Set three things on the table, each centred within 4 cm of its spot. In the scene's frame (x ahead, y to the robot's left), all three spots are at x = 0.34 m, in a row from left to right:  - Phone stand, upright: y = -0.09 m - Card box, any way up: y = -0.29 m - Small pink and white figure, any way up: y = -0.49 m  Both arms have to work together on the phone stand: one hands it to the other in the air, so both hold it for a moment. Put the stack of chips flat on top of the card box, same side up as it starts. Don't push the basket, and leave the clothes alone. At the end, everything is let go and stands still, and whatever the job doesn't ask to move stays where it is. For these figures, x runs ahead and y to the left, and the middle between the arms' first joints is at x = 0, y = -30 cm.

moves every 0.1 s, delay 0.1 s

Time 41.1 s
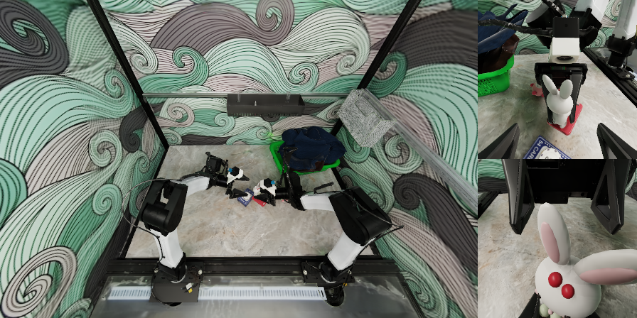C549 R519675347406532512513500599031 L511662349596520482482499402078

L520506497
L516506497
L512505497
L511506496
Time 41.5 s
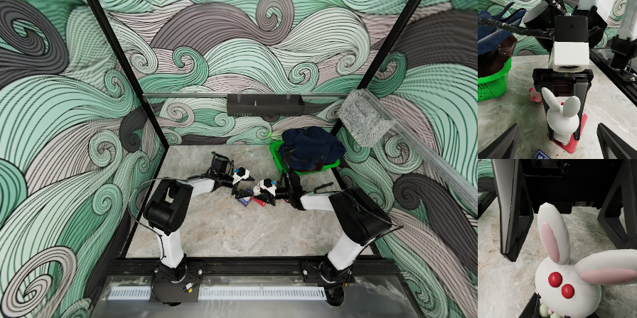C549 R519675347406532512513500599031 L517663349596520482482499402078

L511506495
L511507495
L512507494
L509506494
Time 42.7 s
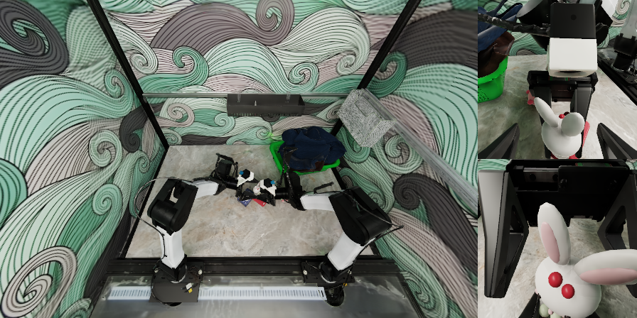C549 R519675347406532512513500599031 L522665348596520483482499402078

hold
hold
L499500499500500500460
L499500500500500500460
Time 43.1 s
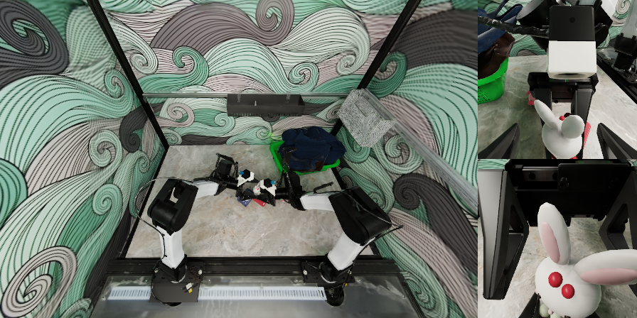C549 R519675347406532512513501599031 L522665348597520483483500402069

L500500500500500500460
L500499500500500500461
L500498501501500500464
L500499501501500500465
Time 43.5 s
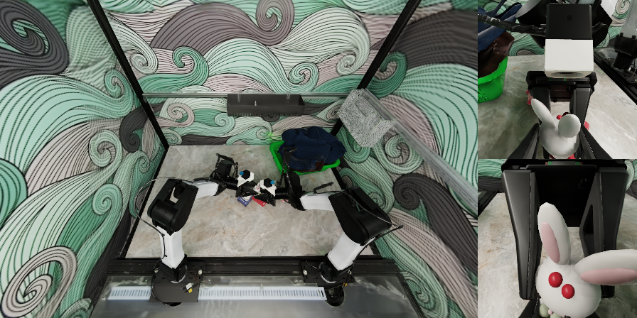C549 R519676347406532513514501599031 L522665347596520483483499402037

L500499501500500500465
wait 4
R500499499500500500538
R500499499500500500538
R500500499500500500531
L500498501
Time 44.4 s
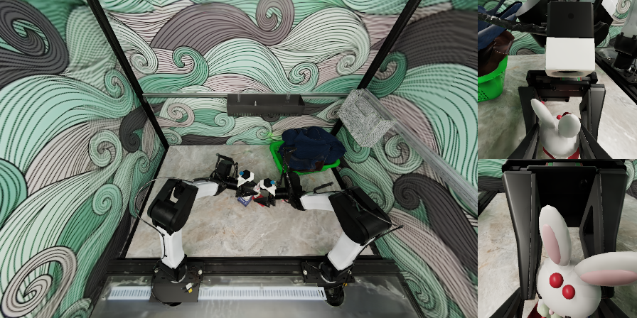C549 R519676347406532513514501599067 L522665347596520483483499401037

L500497501
L500497501
L501497500
R507497499 L491498501
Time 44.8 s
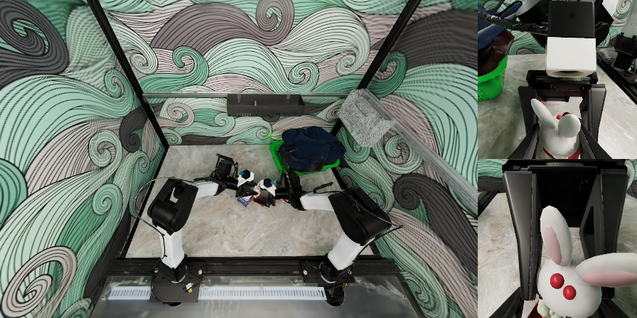C549 R519676347406532513514501599067 L522665348596520483483499401037

R513495498 L481498503
R523492496 L468499503501499499490
R531490495 L458498503
R534490493 L455495499501500498490
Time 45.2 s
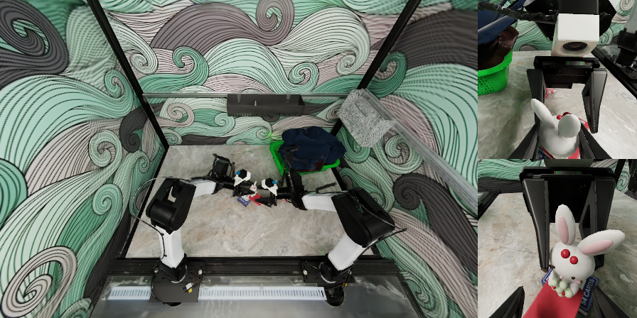C549 R522674347406532513513500599067 L516667350597522486486499401037

R531493491 L454495494501496497490
R528496489497498499500 L455492492501493496490
R526498488497498499500 L455493490501490496490
R519500489497498499500 L470492492502493496490
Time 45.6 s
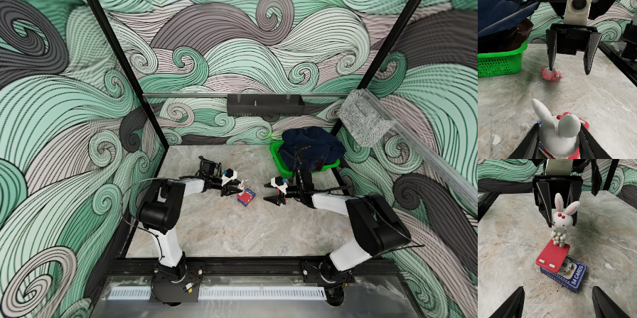C549 R532670347406532514514499599067 L501669353597523495496497400037

R514499491498498499500 L470493495503492496490
R511498492 L467494497504490496490
R512496495 L459496496503487496490
R509494498 L469494497502491496490
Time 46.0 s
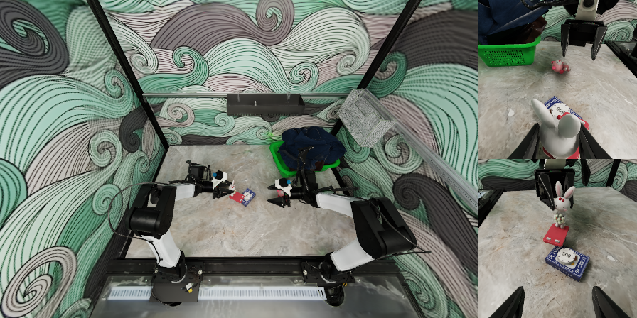C549 R536671344406533512513500599067 L490670353597523507508498400037

R506493499 L471494498503491497490
R503494499 L468496498503490497490
R503494500 L460499496502487497490
R503494501 L469498497502490497490
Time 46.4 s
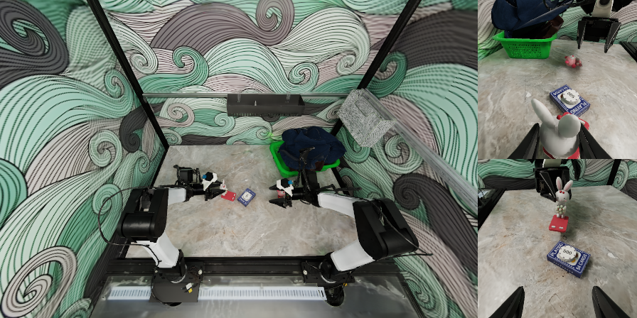C549 R537671344407534512513501599067 L479672355595522521522499402037

R503494501 L472499497503490498490
R502494501 L470500497503490498490
R501497500 L465503497502488498490
L471501498503490498490
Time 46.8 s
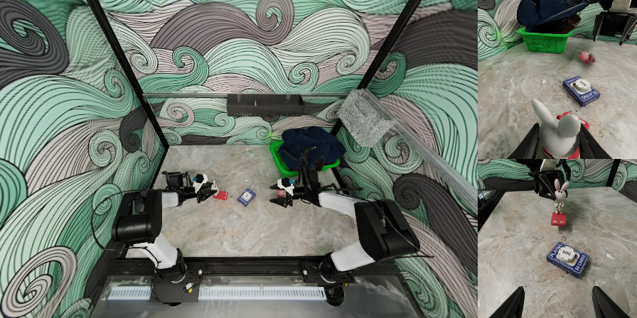C549 R537669344406533512513500599067 L468674356592521534535499406037

L480504497503493498490
L485507495502495498490
L486510495501496498490
L487512495500496498490
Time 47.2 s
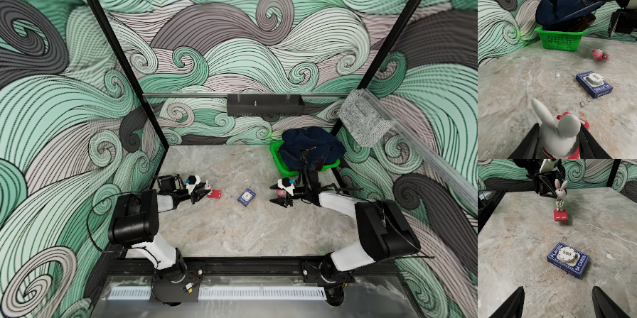C549 R538669344406533512513501599067 L460675358588520544544501410037

L491511494500497498490
L496508493
L498508493
L500509493
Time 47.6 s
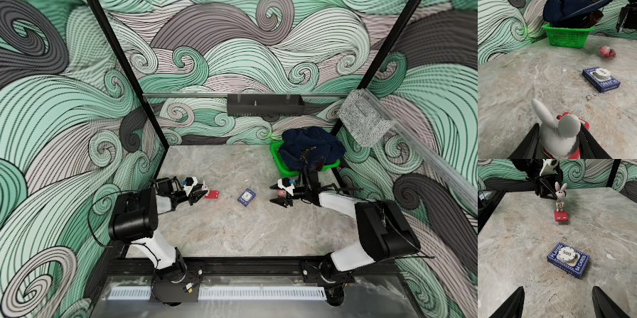C549 R538669344406533512513501599067 L457678358586520547548502412037

L501511493
L501511492
L501510492
L501506492
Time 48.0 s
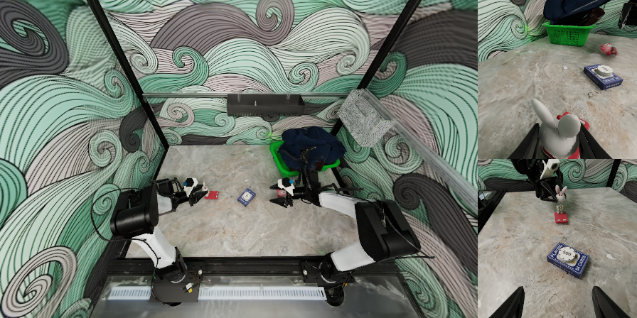C549 R538669344406533512513501599067 L456681358586520547548501412037

L502504492
L502502491
L502502491
L502503491
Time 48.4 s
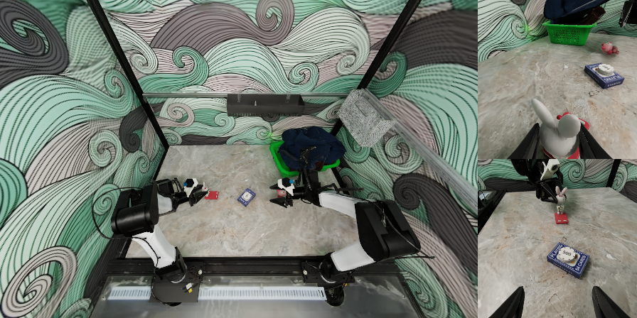C549 R538669344406533512513501599067 L456681359586520548548502412037

L502502491
L502502493
L502501495
L501501497
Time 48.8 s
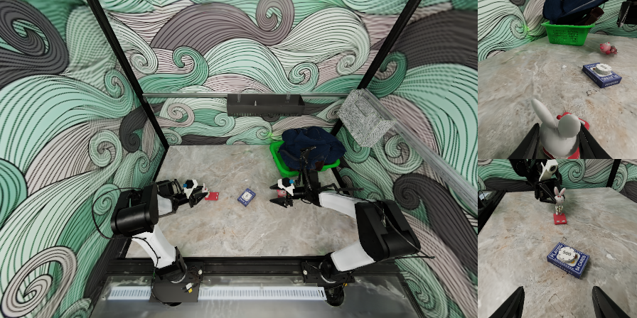C549 R538669344406533512513501599067 L456682357586519548548502412037

L501501498
hold
hold
hold
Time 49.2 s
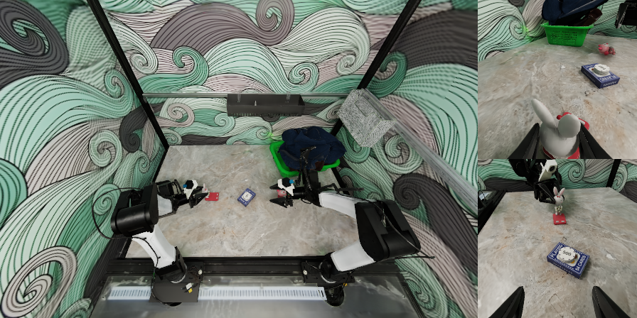C549 R538669344406533512513501599067 L457682357586519547548501412037

L500501499499500500539
L500501499499500500539
L500501499499500500533
hold
hold
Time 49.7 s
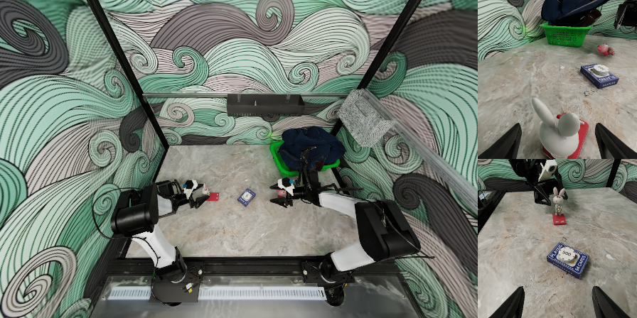C549 R538669344406533512513500599067 L457682356587518547547501412074

hold
hold
L496494499
L493488497
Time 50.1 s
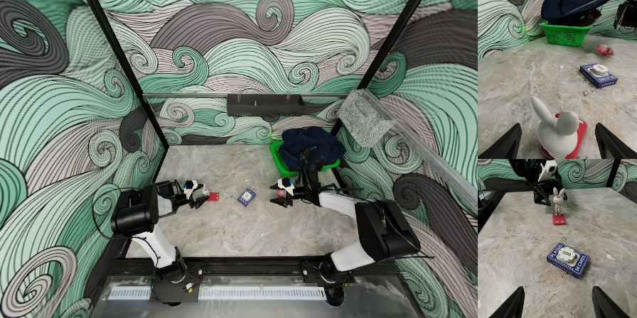C549 R538669344406533512513500599067 L457682356587519546547499412074

L485473493
L481458491504501501500
L479453490504501501500
L483457486502502500500
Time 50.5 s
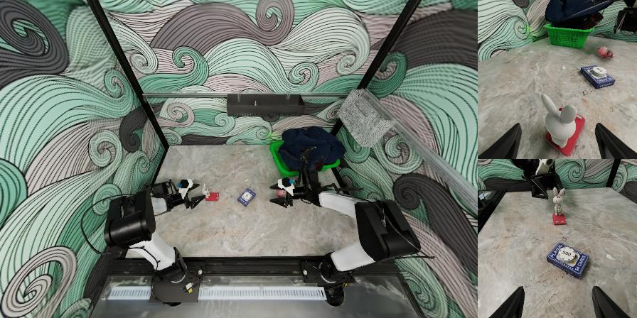C549 R538669344406533512513500599067 L451675355585520549550500413074

L491470484499503499500
L496478484498503498500
L501485488498503498500
L502488492
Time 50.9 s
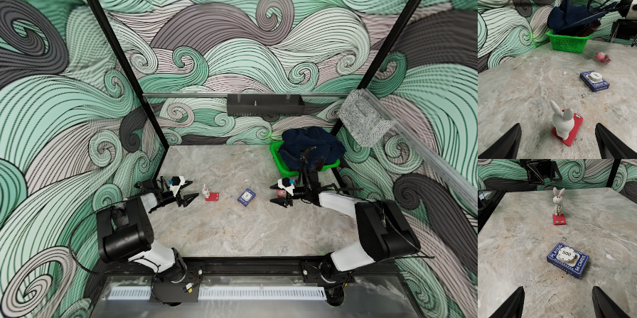C549 R538669344406533512513500599067 L446667352585520549550500413074

L502488496
L501488500503502500500
L500487502504501501500
L500488502505501501500
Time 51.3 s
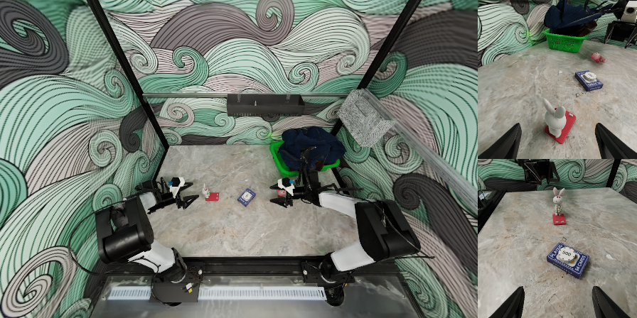C549 R538669344406533512513500599067 L447667350586520547548497413074

L500490502504501500500
L500493501
L500496501
hold
